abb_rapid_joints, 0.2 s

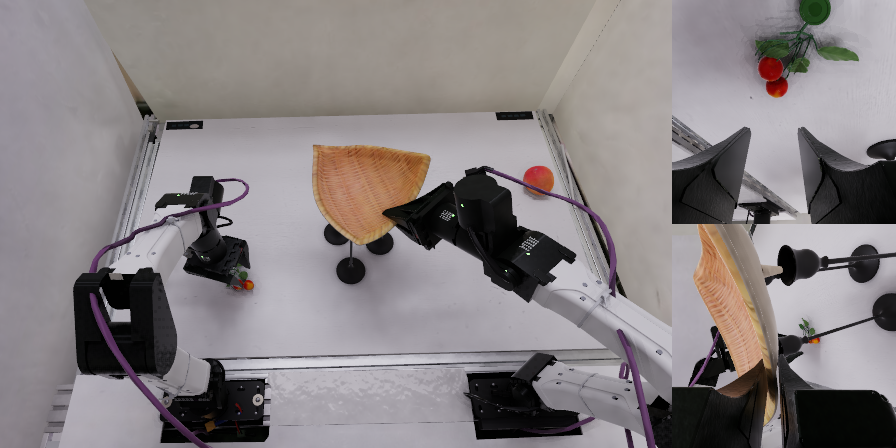R joints 37 66 54 -16 1 82, 282 -50 265, 72 53 -46, -27 -39 -88, 8. L joints -1 90 60 -60 0 -74, 249 270 77, -1 1 -100, 96 -29 -1, 44. Camera -97 42 888, 50 2 -87, -1 -100 -2
T_ROB_R: MoveAbsJ [36.9,65.5,54.4,-15.6,1.3,81.9], vmax, fine, tool0;
T_ROB_R: g_MoveTo 8.1;
T_ROB_L: MoveAbsJ [-1.4,90.1,59.7,-60.2,-0.2,-73.8], vmax, fine, tool0;
T_ROB_L: g_MoveTo 44.5;

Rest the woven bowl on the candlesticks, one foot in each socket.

T_ROB_R: MoveAbsJ [37.3,65.5,53.9,-14.1,2.1,83.5], vmax, fine, tool0;
T_ROB_R: g_MoveTo 0.0;
T_ROB_L: g_MoveTo 45.2;
